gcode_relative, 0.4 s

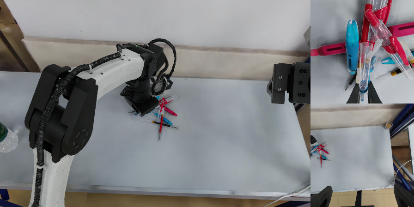R 274 -277 312, 50 0 -86, -2 -100 -1, 94. L 371 49 21, -3 1 -100, -74 -67 1, 12. Camera -13 -21 692, 53 4 -85, 7 -100 0

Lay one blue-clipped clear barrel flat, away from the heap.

T2 G91 G1 X-14.6 Y1.4 Z34.8 A-2.3 B-3.1 C5.6 S0.0
